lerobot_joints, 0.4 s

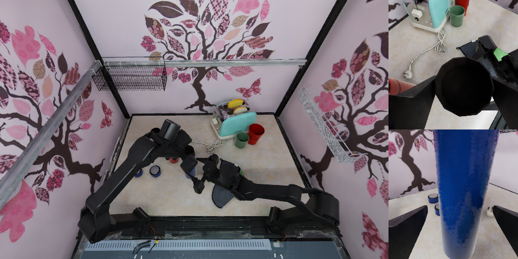R joints 60 82 34 38 2 1, 219 61 197, 52 83 -18, 85 -53 -1, 86. L joints -37 74 85 -62 10 12, 240 84 293, 38 -51 -77, -80 -61 1, 59. Camera -113 51 881, 63 0 -77, -1 -100 -1
{"right_j1.pos": 59.8, "right_j2.pos": 82.1, "right_j3.pos": 33.7, "right_j4.pos": 37.6, "right_j5.pos": 1.9, "right_j6.pos": 0.8, "right_grip.pos": 100, "left_j1.pos": -37.5, "left_j2.pos": 74.1, "left_j3.pos": 85.0, "left_j4.pos": -62.4, "left_j5.pos": 10.0, "left_j6.pos": 11.5, "left_grip.pos": 68}

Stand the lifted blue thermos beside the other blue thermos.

{"right_j1.pos": 59.8, "right_j2.pos": 79.4, "right_j3.pos": 33.2, "right_j4.pos": 35.2, "right_j5.pos": 1.8, "right_j6.pos": 0.7, "right_grip.pos": 100, "left_j1.pos": -37.5, "left_j2.pos": 74.1, "left_j3.pos": 85.0, "left_j4.pos": -62.4, "left_j5.pos": 10.0, "left_j6.pos": 11.5, "left_grip.pos": 51}
